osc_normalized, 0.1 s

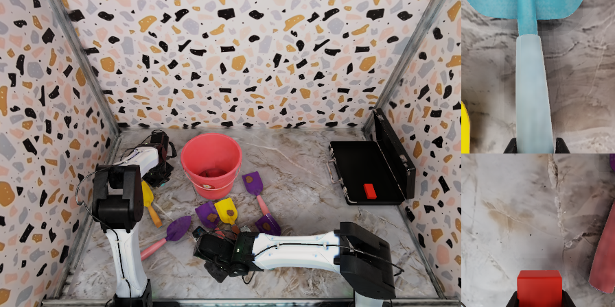R 135 98 61, 26 29 -92, 75 -66 0, 28. L 448 335 35, 23 20 -95, 81 -58 7, 24. Camera -132 58 876, 65 0 -76, 0 -100 0

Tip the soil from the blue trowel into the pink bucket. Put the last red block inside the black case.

[0.000, 0.000, 0.000, 0.000, 0.000, 0.000, 1.00, -0.002, 0.000, 0.016, 0.000, 0.000, 0.000, 0.72]
